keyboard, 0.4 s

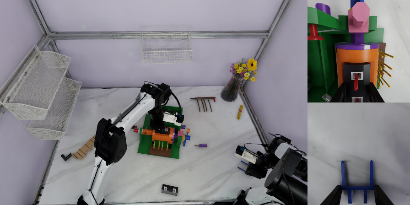R 466 861 303, -15 98 11, 61 0 79, 48. L 42 747 456, 23 97 -10, -15 -6 -99, 35. Camera 878, 0 77 64, 100 0 0

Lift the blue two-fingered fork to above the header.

R> a1 s1 x42 L> d1 f4 s5 i2 l1 x35
